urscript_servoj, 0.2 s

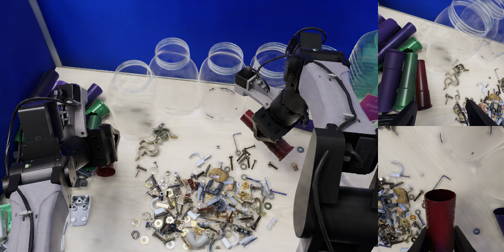R joints 2 106 83 -60 -15 -50, 370 -108 100, 11 27 -96, 79 -60 -8, 31. L joints 21 55 35 -26 23 -1, 282 208 141, 72 -13 -68, 9 -95 29, 63. Camera -86 -17 811, 53 8 -85, 14 -99 0
servoj([0.0307, 1.8509, 1.4533, -1.0451, -0.2549, -0.8677]) # right
rq_move(170) # right
servoj([0.3596, 0.9682, 0.6096, -0.4476, 0.4016, -0.0165]) # left
rq_move(80) # left

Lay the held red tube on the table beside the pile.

servoj([0.0645, 1.8187, 1.5083, -1.1420, -0.3780, -0.7279]) # right
rq_move(255) # right
servoj([0.2315, 0.8147, 0.5433, -0.4664, 0.4120, -0.2581]) # left
